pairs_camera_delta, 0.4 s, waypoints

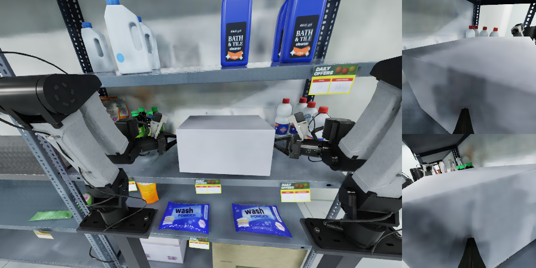R 258 31 552, -85 -12 51, 53 -15 84, 0. L -88 18 598, 91 -15 38, 41 34 -84, 0. Camera 411, -5 -90 -44

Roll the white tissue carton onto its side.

R: position x=-19 y=-34 z=-51 rotation rx=+3.7 ry=-10.3 rz=-1.9 | L: position x=+9 y=-24 z=-59 rotation rx=+3.2 ry=+14.3 rz=+2.2
